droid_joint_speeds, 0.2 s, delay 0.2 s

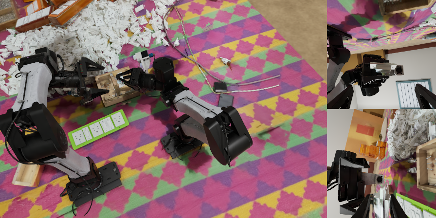R joints 8 50 15 24 -43 69, 264 -50 198, 63 77 -14, 9 -25 -96, 30. L joints -7 95 77 -73 63 -81, 271 12 220, -12 -88 -45, 97 -20 13, 93. Camera -197 4 864, 38 -19 -91, -45 -90 1

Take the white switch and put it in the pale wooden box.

[0.00, 0.00, 0.00, 0.00, 0.00, 0.00, 0.84, -0.25, -0.10, -0.31, 0.66, -0.03, -0.36, 0.15]
